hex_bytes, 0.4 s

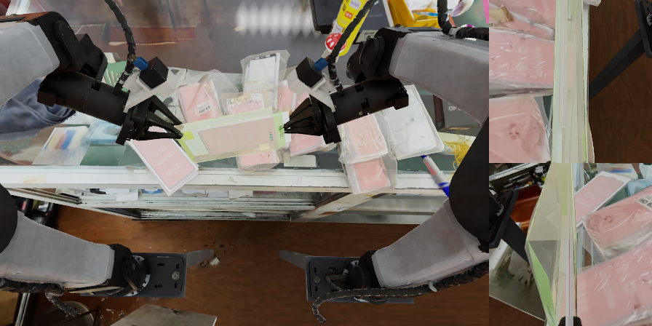R 74 432 209, -89 43 -17, -4 31 95, 3. L -129 417 199, 81 57 -13, 4 -29 -96, 18. Camera 558, -1 95 31, 100 1 0

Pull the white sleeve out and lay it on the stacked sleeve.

80D78A7E97FA7FB80FFFF7F88027FC7F87FB802FFF
